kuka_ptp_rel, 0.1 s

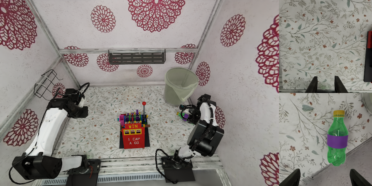R joints -33 90 71 -62 -6 -88, 271 -457 135, 19 -1 -98, 82 -55 17, 81. L joints 0 76 79 -76 1 -1, 267 302 234, 31 -1 -95, 0 -100 1, 25. Camera -116 -46 884, 65 -3 -76, -4 -100 0

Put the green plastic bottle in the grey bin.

R: PTP_REL {A1 -0.43, A2 0.35, A3 -0.34, A4 1.43, A5 0.75, A6 -0.36}
R: GRIP(81.5)
L: GRIP(24.8)
